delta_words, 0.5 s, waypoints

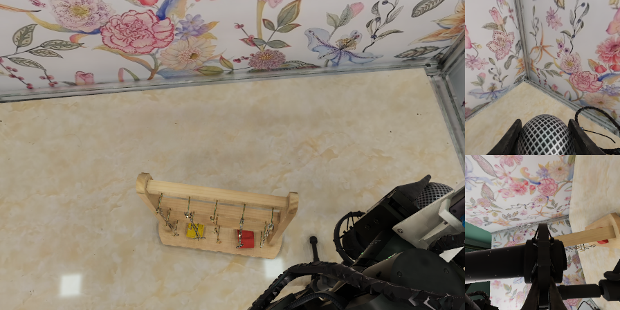R 240 595 76, -75 -4 65, -19 97 -16, 9. L 235 404 115, 71 22 67, 68 1 -73, 51. Camera 766, -1 92 39, 100 1 0

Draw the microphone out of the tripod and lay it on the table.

R left 4 up 1 near 5 tipaway 1 ccw 2 close 9 L left 3 up 84 tipaway 9 ccw 1 tipright 10 close 12
